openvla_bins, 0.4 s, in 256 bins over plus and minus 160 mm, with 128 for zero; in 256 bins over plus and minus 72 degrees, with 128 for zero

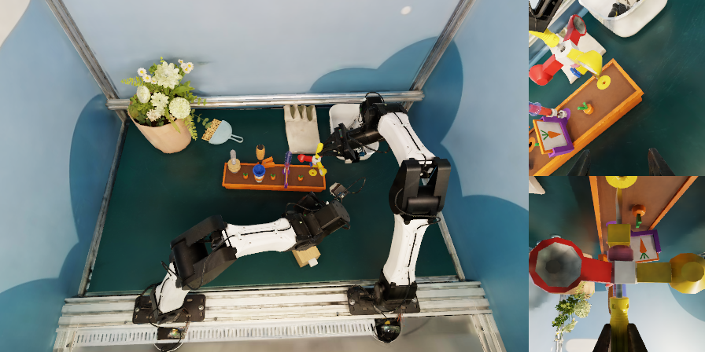R 182 -79 917, -83 30 47, 4 87 -49, 15. L 159 71 897, 23 -43 88, 74 66 13, 42. Camera 935, 1 -49 -87

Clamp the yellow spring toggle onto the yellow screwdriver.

128 128 128 128 128 128 0 128 128 128 128 128 128 120
